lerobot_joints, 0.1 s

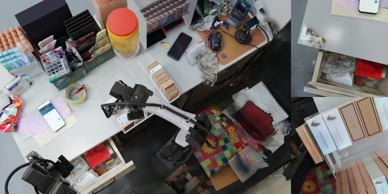R joints 15 82 81 -83 -2 -40, 243 -131 192, 10 7 -99, 82 -57 4, 51. L joints 12 77 98 -84 7 12, 276 245 298, 47 -2 -88, -1 -100 1, 92. Camera 3 46 1442, 19 -20 -96, -72 -70 1
{"right_j1.pos": 15.5, "right_j2.pos": 82.0, "right_j3.pos": 81.2, "right_j4.pos": -83.3, "right_j5.pos": -1.8, "right_j6.pos": -39.8, "right_grip.pos": 56, "left_j1.pos": 12.3, "left_j2.pos": 76.9, "left_j3.pos": 97.6, "left_j4.pos": -83.7, "left_j5.pos": 7.3, "left_j6.pos": 11.6, "left_grip.pos": 100}

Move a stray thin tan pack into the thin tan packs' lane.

{"right_j1.pos": 20.8, "right_j2.pos": 84.8, "right_j3.pos": 79.8, "right_j4.pos": -82.0, "right_j5.pos": -0.3, "right_j6.pos": -45.6, "right_grip.pos": 56, "left_j1.pos": 12.3, "left_j2.pos": 76.9, "left_j3.pos": 97.6, "left_j4.pos": -83.7, "left_j5.pos": 7.3, "left_j6.pos": 11.6, "left_grip.pos": 100}
